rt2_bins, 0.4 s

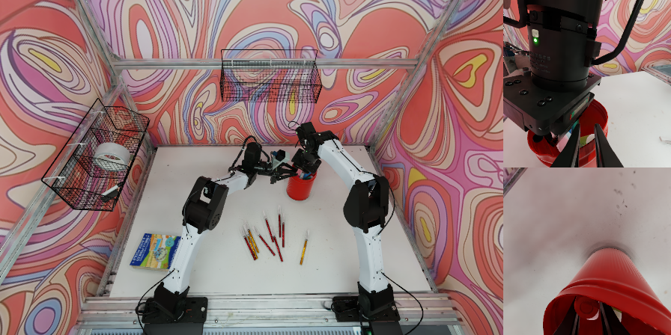R 493 -149 129, 29 5 -96, -52 -83 -21, 20. L 447 -108 166, -10 -99 -8, -99 11 -9, 15. Camera -115 65 881, 63 -1 -77, -1 -100 0

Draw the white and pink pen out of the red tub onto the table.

0 124 128 147 127 128 129 209 128 128 128 128 128 128 215
